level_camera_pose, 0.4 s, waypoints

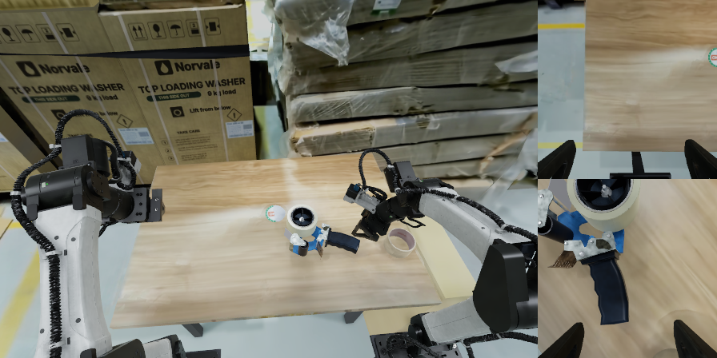R 261 693 422, -42 89 21, 55 6 83, 77. L -297 503 344, -2 88 47, 100 -1 7, 94. Camera 813, -1 76 65, 100 1 0
R565673356458589521555506583077 L426626336498588547600499507094

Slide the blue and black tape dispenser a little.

R556682353445582515528502596076
